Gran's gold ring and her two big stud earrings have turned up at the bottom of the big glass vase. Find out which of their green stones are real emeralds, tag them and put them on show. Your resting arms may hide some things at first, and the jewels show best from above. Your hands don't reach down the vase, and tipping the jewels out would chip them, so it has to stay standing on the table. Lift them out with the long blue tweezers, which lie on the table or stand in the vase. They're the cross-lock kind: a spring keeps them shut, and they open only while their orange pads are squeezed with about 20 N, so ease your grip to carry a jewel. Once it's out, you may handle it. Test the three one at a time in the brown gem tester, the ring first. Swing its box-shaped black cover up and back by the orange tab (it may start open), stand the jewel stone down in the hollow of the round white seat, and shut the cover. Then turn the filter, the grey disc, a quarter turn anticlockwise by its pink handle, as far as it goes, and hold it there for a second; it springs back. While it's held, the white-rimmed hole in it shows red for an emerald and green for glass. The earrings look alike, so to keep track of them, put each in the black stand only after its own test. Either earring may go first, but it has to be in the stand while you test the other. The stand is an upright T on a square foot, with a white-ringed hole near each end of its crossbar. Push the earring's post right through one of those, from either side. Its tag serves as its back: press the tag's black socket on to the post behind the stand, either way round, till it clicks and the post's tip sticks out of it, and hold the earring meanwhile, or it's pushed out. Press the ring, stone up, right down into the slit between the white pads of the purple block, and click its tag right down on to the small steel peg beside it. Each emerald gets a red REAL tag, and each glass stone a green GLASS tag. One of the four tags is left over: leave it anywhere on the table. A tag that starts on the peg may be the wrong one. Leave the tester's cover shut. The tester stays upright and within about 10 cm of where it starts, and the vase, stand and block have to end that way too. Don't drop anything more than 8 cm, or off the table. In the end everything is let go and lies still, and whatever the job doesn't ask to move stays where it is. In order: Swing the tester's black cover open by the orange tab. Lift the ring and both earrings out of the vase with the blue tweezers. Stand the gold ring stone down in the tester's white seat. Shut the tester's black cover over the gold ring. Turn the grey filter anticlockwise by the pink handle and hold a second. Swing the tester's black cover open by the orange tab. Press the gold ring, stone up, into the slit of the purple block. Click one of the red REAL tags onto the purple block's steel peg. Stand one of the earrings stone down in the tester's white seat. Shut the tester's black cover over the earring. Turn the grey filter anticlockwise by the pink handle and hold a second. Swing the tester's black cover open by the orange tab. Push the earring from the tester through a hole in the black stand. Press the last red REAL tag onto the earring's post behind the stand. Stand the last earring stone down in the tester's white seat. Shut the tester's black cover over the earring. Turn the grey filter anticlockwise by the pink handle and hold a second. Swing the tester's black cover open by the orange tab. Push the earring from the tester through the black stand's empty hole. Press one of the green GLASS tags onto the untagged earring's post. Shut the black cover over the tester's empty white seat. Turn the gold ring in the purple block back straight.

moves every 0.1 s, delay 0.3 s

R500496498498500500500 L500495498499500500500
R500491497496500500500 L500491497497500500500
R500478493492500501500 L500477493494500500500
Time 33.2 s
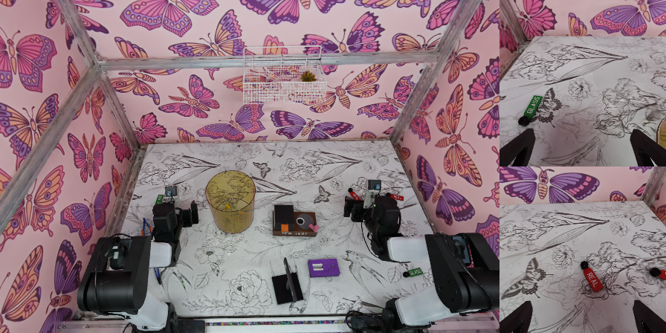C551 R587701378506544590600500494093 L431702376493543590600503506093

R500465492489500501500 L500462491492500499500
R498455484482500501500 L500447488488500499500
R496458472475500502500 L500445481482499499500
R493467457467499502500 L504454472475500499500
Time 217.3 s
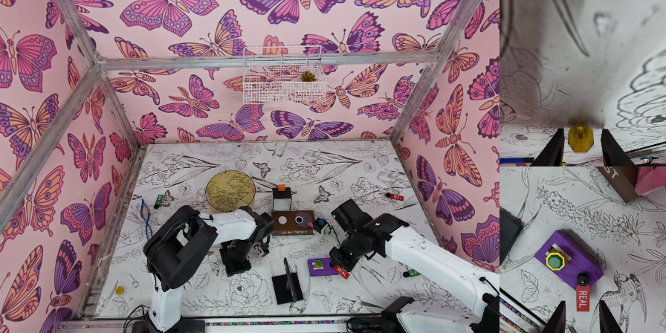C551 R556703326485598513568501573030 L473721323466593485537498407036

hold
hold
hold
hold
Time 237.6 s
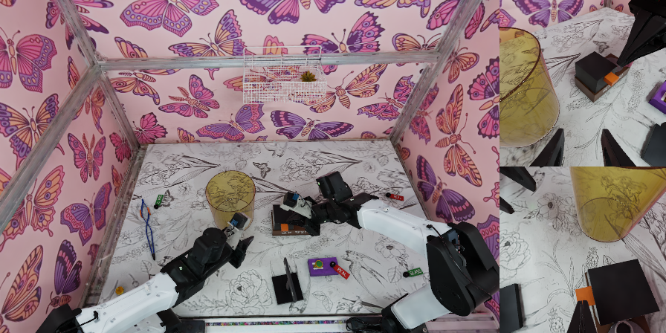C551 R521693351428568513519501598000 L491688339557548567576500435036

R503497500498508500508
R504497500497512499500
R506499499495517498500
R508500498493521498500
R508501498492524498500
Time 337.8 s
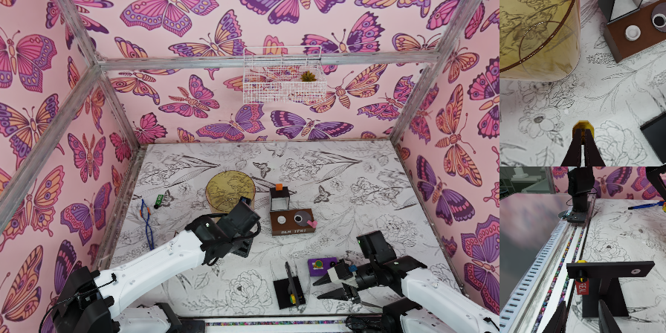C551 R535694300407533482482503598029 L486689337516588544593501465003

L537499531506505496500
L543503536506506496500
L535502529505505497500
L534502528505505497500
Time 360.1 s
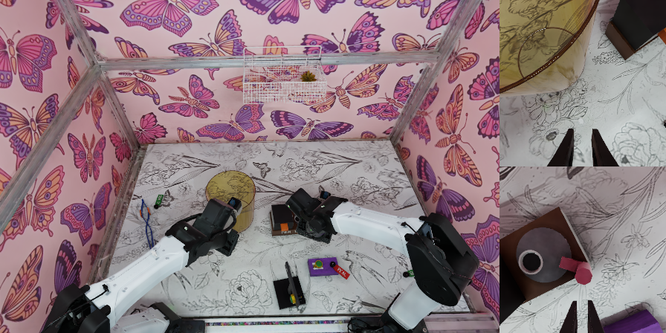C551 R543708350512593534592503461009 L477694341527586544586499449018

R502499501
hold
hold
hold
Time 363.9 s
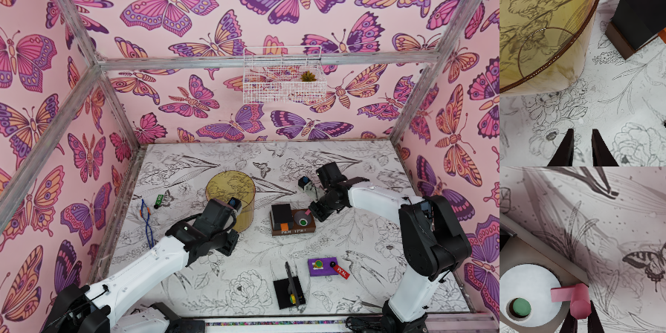C551 R548712371479594527575497566009 L477694341527586544586499449018

R493496504502498504500
R494497503502499503500
R495497502
R497498501
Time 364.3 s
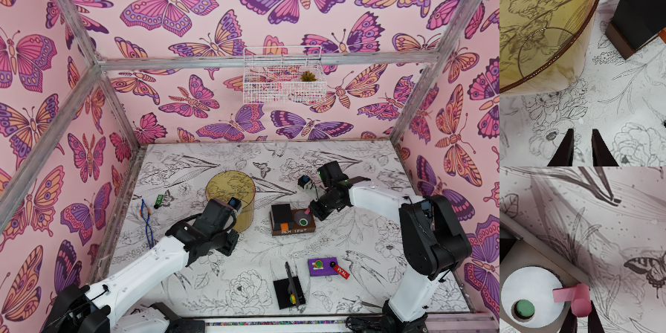C551 R547711372475593527573500568009 L477694341527586544586499449018

hold
hold
hold
hold
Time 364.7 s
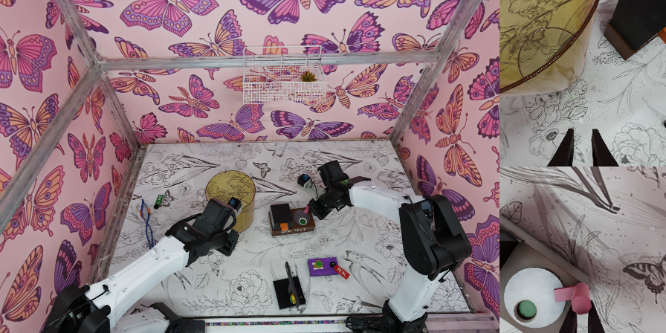C551 R546711373473592529573500568009 L477694341527586544586499449018

hold
hold
hold
hold
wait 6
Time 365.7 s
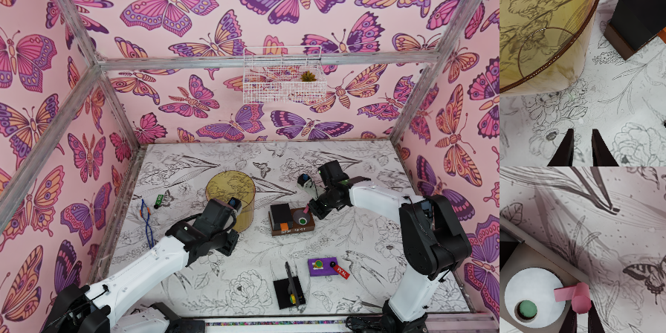C551 R546711373473592529573500568010 L477694341527586544586499449018

hold
hold
hold
hold
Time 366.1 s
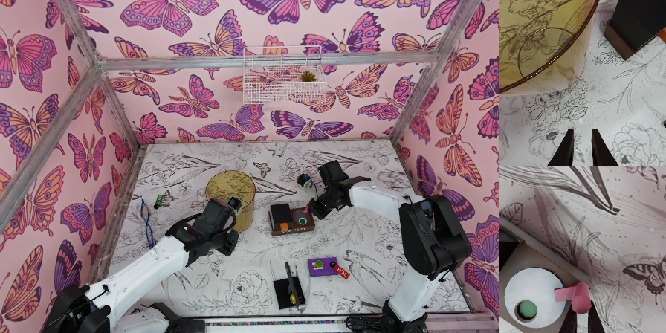C551 R546711373473592529573500568010 L477694341527586544586499449018

hold
hold
R501500498499502500495
R502500497499504500495
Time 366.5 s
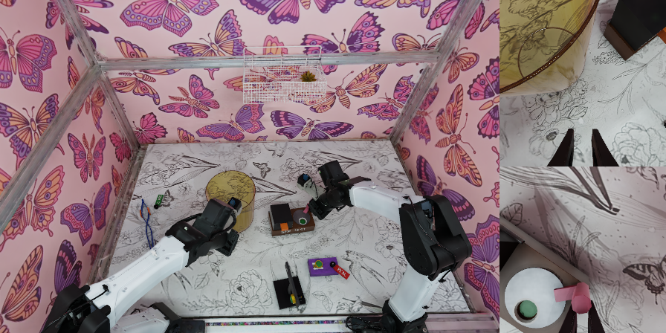C551 R546711373473592529573500568010 L477694341527586544586499449018

R504500493499509500495
R507499492500513499500
R508498488501519499500
R511497488502524498500
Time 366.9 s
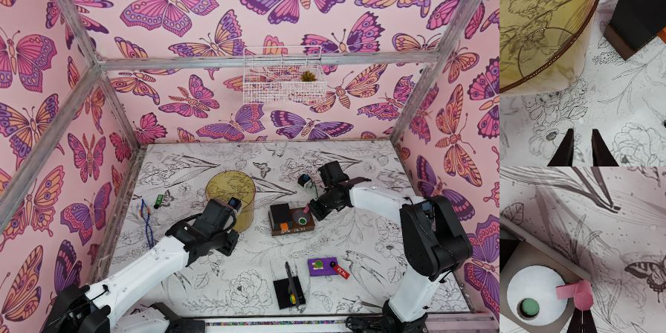C551 R546711371473592528575502566000 L477694341527586544586499449018

R511496485503526497500
R512497483503527496500
R511493483503525495500
R511490482502523495500
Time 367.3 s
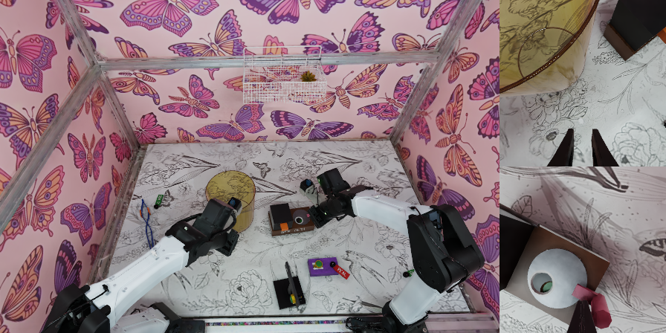C551 R545710364474592529583505556000 L477694341527586544586499449018

R514482480502518495500
R517477475501514494500
R523470466501509493500
R526467459501505493500
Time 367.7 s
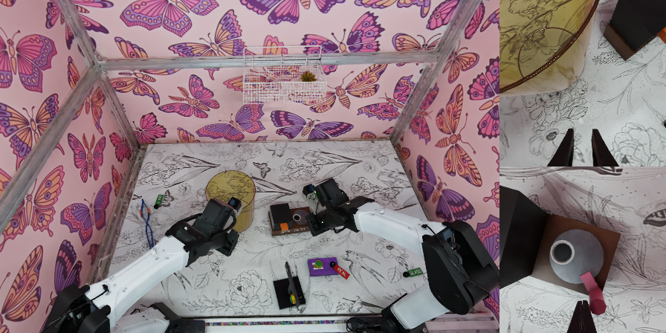C551 R543705355478591536592506540000 L477694341527586544586499449018

R531467450501503492500
R534468445500502491500
R535471443500501490500
R536472444499500490500
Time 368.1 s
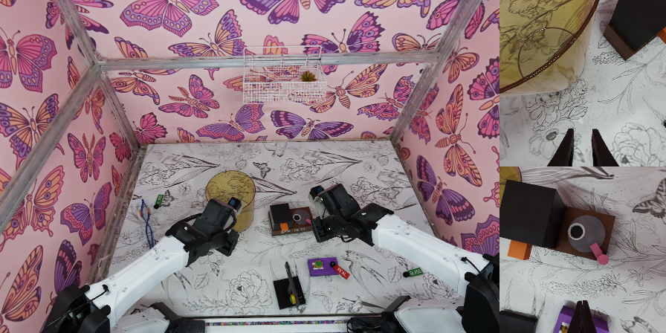C551 R544693346477588541592507538000 L477694341527586544586499449018

R532476451501499490500
R528477459503497490500
R520482473508494491500
R514487484511493492500
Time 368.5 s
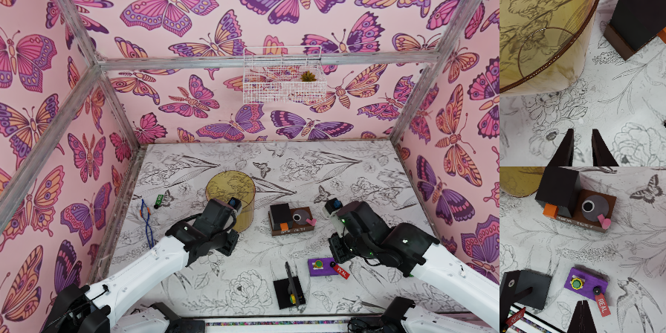C551 R549681327474587542590506544000 L477694341527586544586499449018

R507492496515490493500
R501497503517488494500
R498500507519486494500
R493497509521484496500
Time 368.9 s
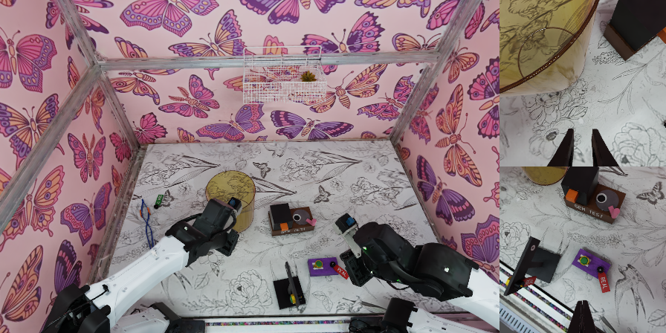C551 R551674315467583545583503555000 L477694341527586544586499449018

R489494510523482498500
R488492510523482498500
R487492510524481499500
R485491510524481499500
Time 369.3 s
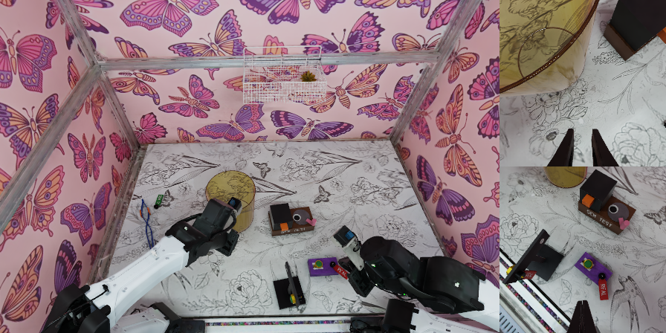C551 R550675312459577548572495569000 L477694341527586544586499449018

R484494511523480500500
R481495512523480500500
R478503519523479501500
R476510526523478501500
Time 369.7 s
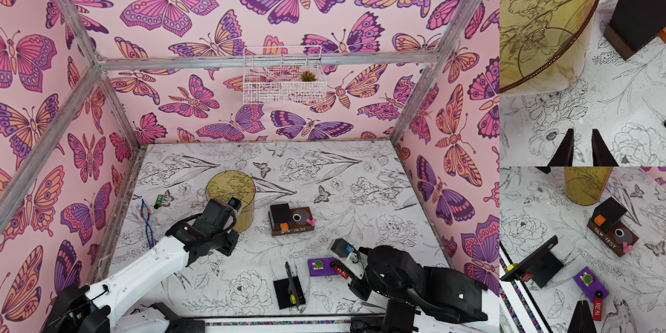C551 R546676312446566552554480582000 L477694341527586544586499449018

R475515532522480502500
R473514532521479503500
R471513533521479503500
R478501526518484504500
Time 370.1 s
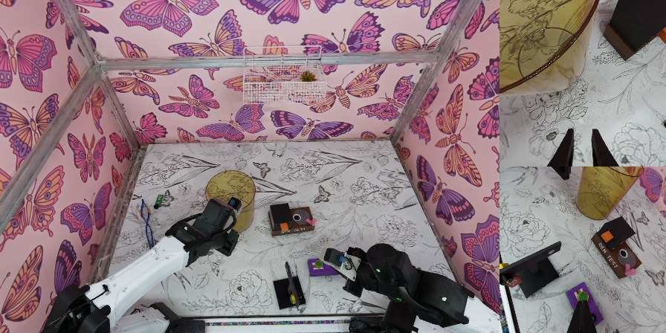C551 R541683317437559550539468586000 L477694341527586544586499449018

R478500527518485505500
R479501530519486506500
R479513535518486504500
R484511529516489503500
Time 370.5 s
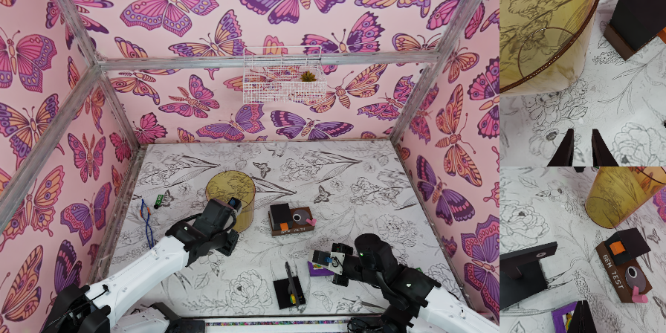C551 R536691323429555544525462589000 L477694341527586544586499449018

R483504531519489505500
R482501535522488506500
R482507537521488505500
R486507531518490504500
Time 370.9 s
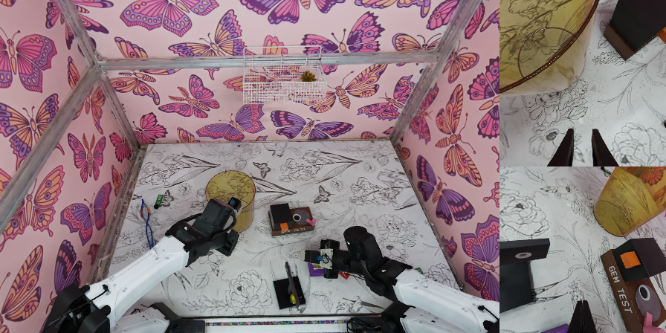C551 R530701330423552536513457589000 L477694341527586544586499449018

R487497531519492505500
R486488533520493507500
R490496531516495504500
R494503526513497501500
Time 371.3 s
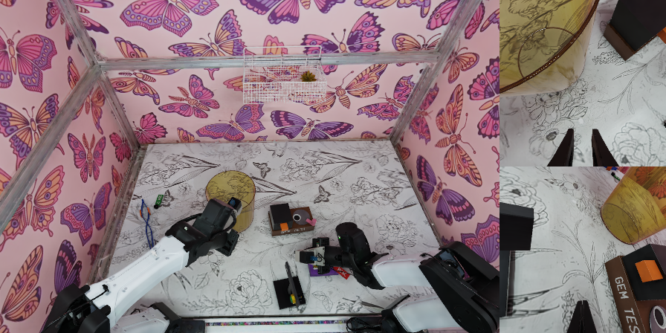C551 R526709335417547531504450587000 L477694341527586544586499449018

R497504521511498500500
R497502520509498500500
R499507518507499499500
R500509517505500499500
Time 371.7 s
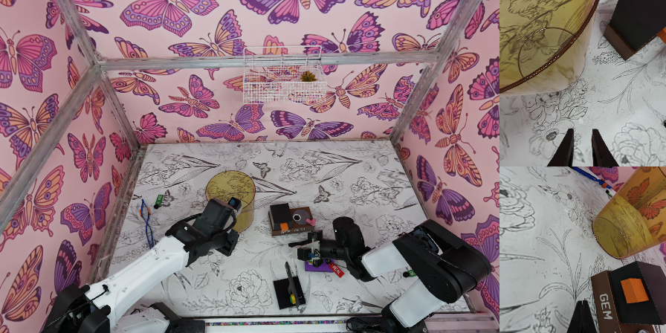C551 R523709340414541529501443582000 L477694341527586544586499449018

R500509516505500499500
R500509516505500499500
R501506515505501499500
R502505514504502499500
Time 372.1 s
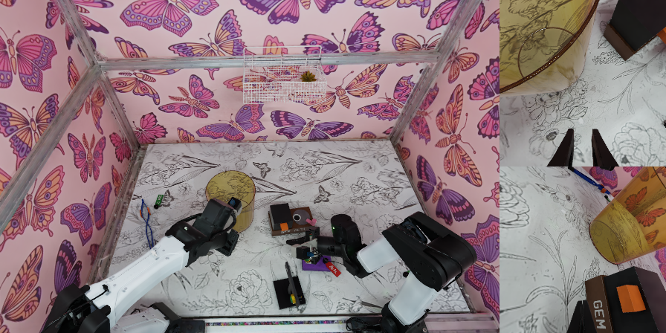C551 R521710342412539528498439579000 L477694341527586544586499449018

R504506511502502498500
R504506511502503498500
R504506511501503498500
R504507511501503498500
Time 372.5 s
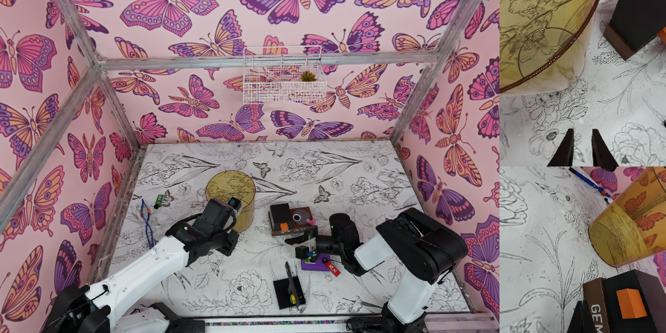C551 R520710343411537527497437577000 L477694341527586544586499449018

R504506510501503498500
R504506506500503498500
R503506503500502498500
R503506501499502498500
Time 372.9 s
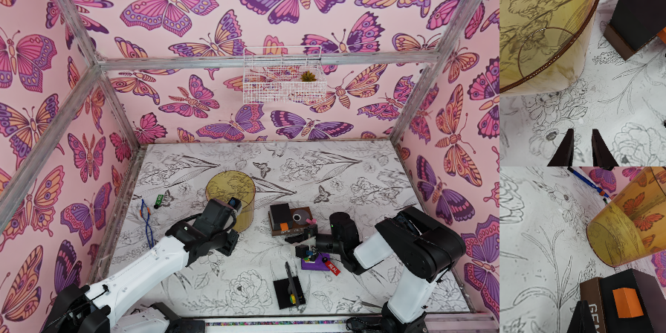C551 R521710345411536528498435576000 L477694341527586544586499449018

R503506501499502498500
R503506500499501498500
R502505499
R502505499
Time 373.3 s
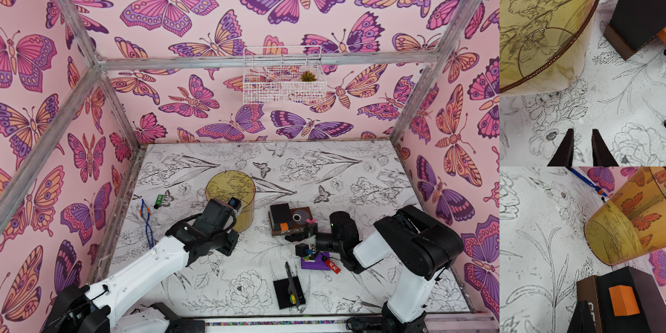C551 R521710346411536528498435576000 L477694341527586544586499449018

R502505499498501498500
R502505498498501498500
R502505498
R502505498
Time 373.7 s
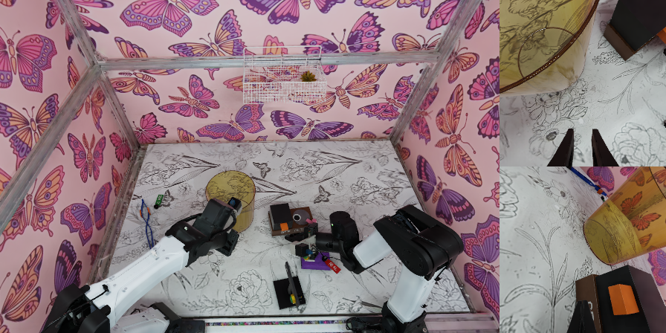C551 R521710346411536529498434575000 L477694341527586544586499449018

R500501497
R500501496
R500501496
R500501496
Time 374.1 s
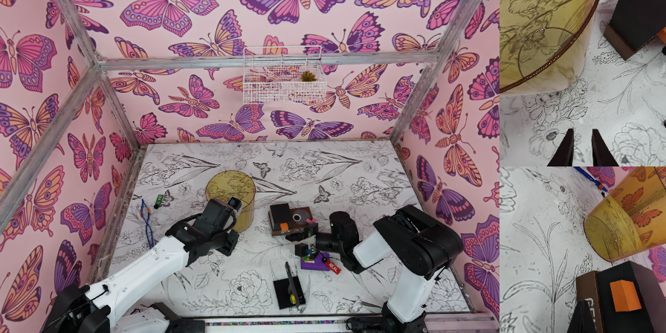C551 R521711347412537531498434575000 L477694341527586544586499449018

R500501497
R500501497
R500501497
R500501497
R500501498
R500501498
R500501498
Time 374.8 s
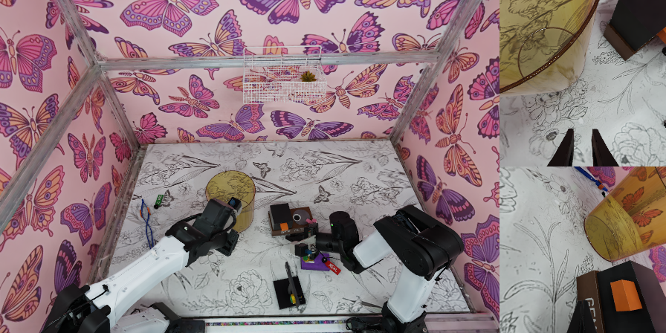C551 R521711347413538530498434575000 L477694341527586544586499449018

R500501498
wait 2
R500501498
R500501498
R498501501
R497501505
R495500512
R492499519
R491491519
R492482517
R493469517503500502500
R492458519506500503500
R491450526509500505500
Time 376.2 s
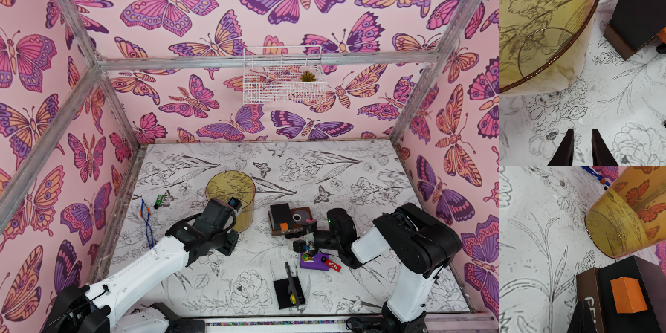C551 R521713349414541529497439579000 L477694341527586544586499449018

R490448529510500505500
R491451532509500505500
R491451535510500505500
R491448542512500506500
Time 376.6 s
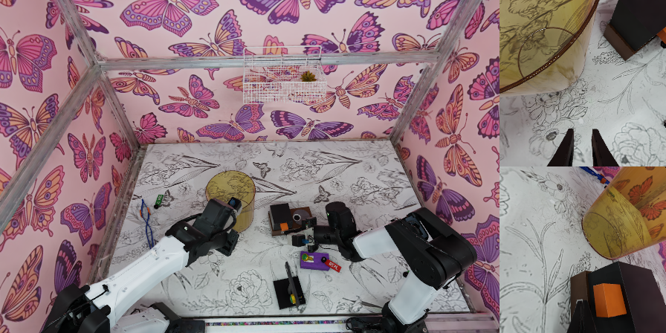C551 R520708350414544527495442581000 L477694341527586544586499449018

R490447546514500506500
R491450547514500506500
R491454547514500506500
R492461549513501505500
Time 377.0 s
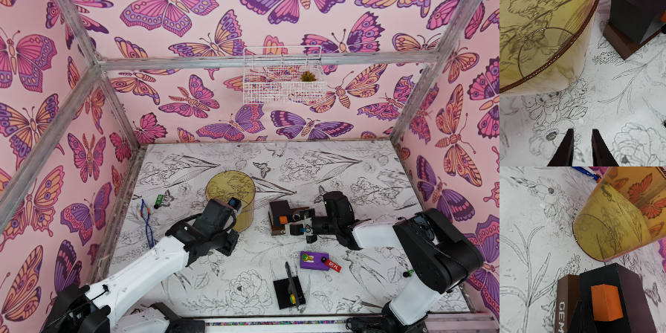C551 R519703355415546525495445584000 L477694341527586544586499449018

R493468549512501504500
R494475549512502503500
R496481549511502503500
R497487545509503502500
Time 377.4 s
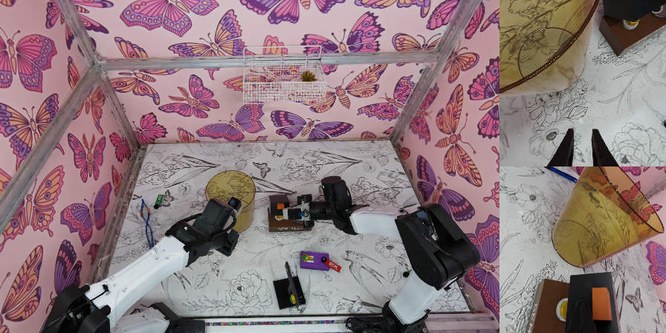C551 R516695365413542524495443582000 L477694341527586544586499449018

R499494541508503501500
R499497532507503500500
R499499524506503499500
R500499515505503499500
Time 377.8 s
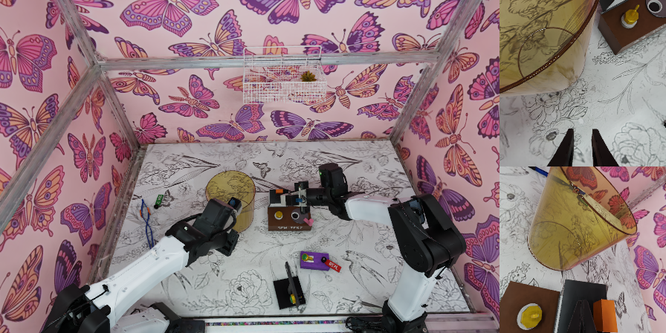C551 R515692375411539525496440580000 L477694341527586544586499449018

R501499510504502499500
R505497506504502499500
R509495503504502499500
R513494501504503499500
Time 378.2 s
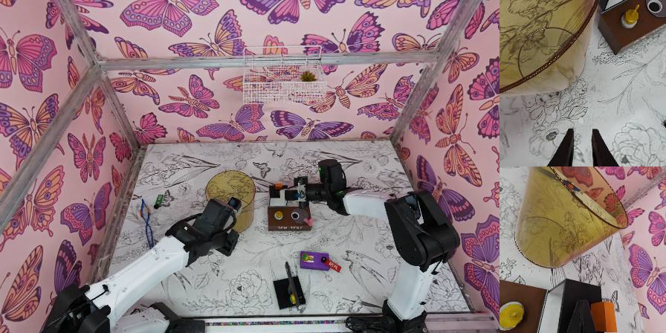C551 R515692378412538527497438578000 L477694341527586544586499449018

R514493501503503499500
R513491503504503500500
R511489506504502500500
R511488506505502500500
R512486507505502500500
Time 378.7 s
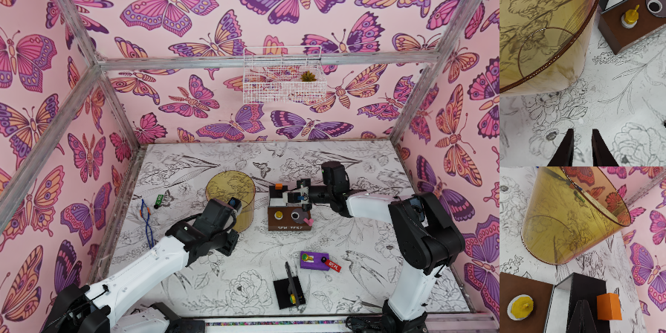C551 R517692376412539527497439579000 L477694341527586544586499449018

R510486507505502500500
R507485508506502501500
R504486508507501501500
R503485509507501501500
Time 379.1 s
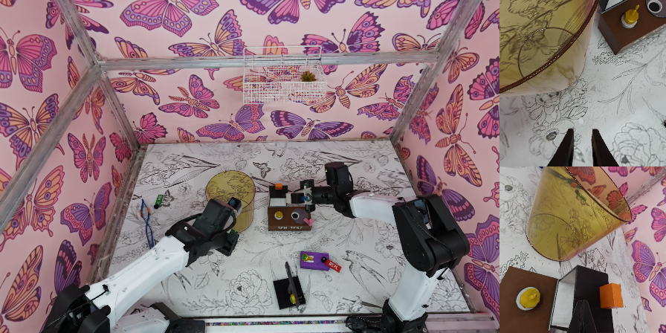C551 R520692375412540527497440580000 L477694341527586544586499449018

R503485509507501501500
R503485509507501501500
R502485509507501501500
R500486509507501502500
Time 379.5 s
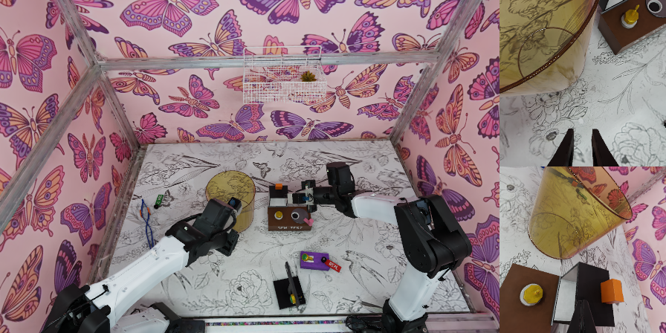C551 R521692375413541527496440580000 L477694341527586544586499449018

R498486507506501502500
R497486507506500502500
R497487506505500502500
R498490505504500501500
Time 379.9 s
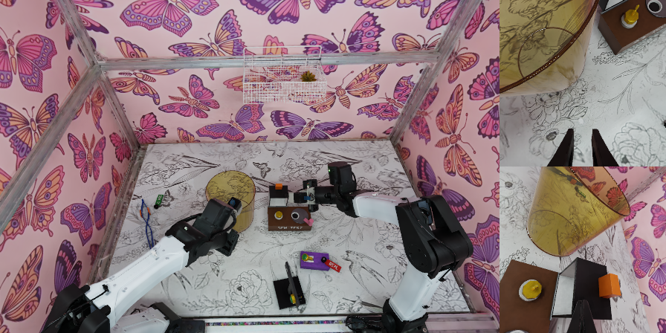C551 R522692376413541528497439579000 L477694341527586544586499449018

R498493504503500501500
R498495502
R499498501
hold
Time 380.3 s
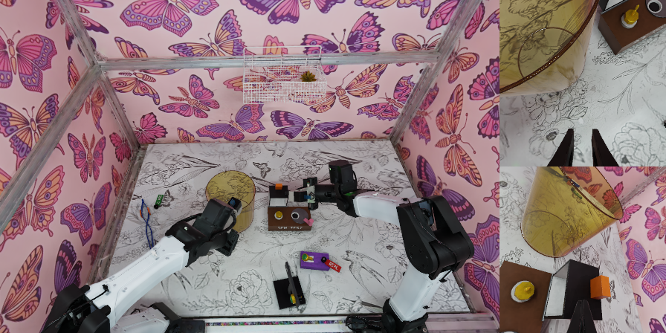C551 R522690377413539530498437577000 L477694341527586544586499449018

hold
hold
R507501499 L505500499
R514501499 L511500498500499500500
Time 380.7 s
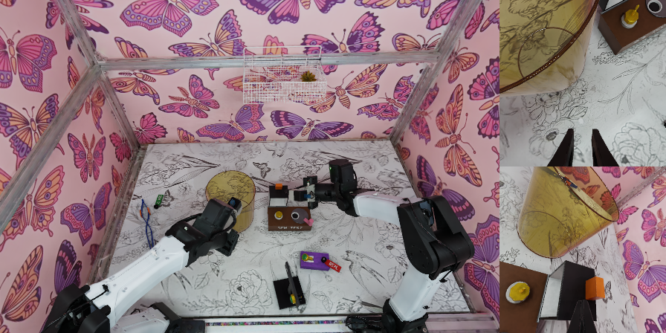C551 R522689377413538530498435576000 L477694341527586544586499449018

R528501499 L523502496501497499500
R539503497 L533502496502496499500
R535506493497497500500 L530500499504495498500
R532508488496495500500 L533497504506493497500
R529509485495494501500 L537496507507491496500
R531507486496494501500 L543496507507491496500
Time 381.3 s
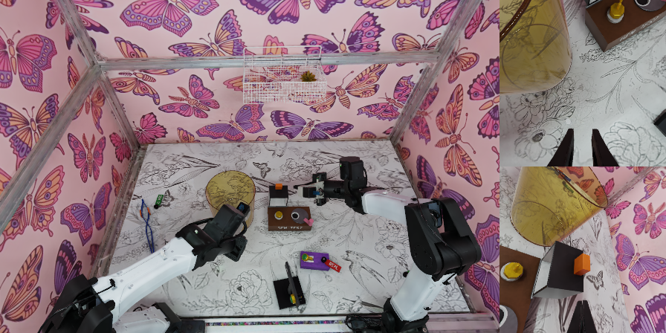C551 R533687381414537536502433574000 L486697336527586542585499448018

R527504488497495501500 L543497515507490495500
R519502488497495502500 L541496523508489494500
R511502487497495502500 L534496526508490495500
R505502488496495503500 L530496532508491495500
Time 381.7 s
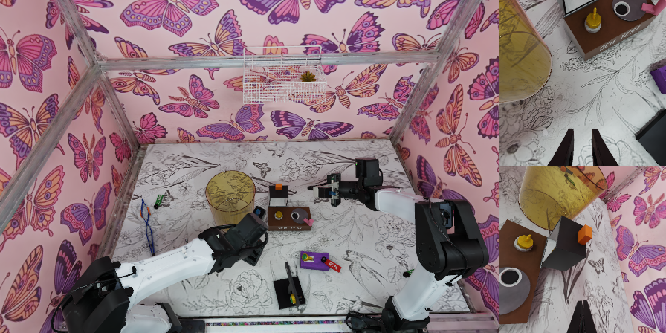C551 R542688381415539535501434575000 L496698336527585546587500450018

R501501489496495503500 L526496537508493495500
R499501491497496503500 L524497540507493496500
R498502491497497502500 L517497533506495497500
R499503491496497502500 L512496530506495497500
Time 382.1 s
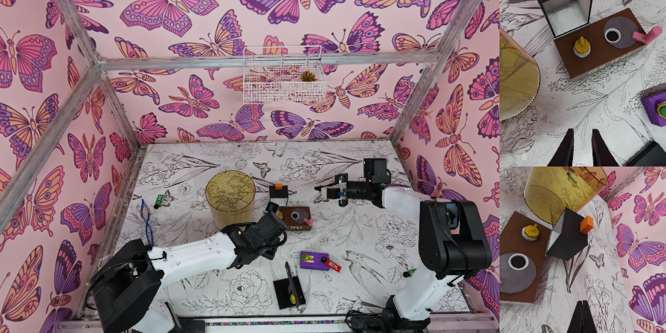C551 R547688380414539534499434575000 L506699342526582552590499456018

R499503491496497502500 L509497526505496498500
R499503493496498502500 L509498526505496498500
R499502495497499502500 L508499524504497499500
R500501497 L507499521504497500500
